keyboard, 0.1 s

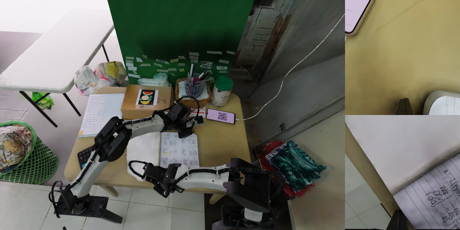R -31 859 210, -15 97 19, 56 -7 82, 0. L 111 854 478, 65 74 15, 14 7 -99, 0. Camera 877, 1 83 56, 100 -1 0

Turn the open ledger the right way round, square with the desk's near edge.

-
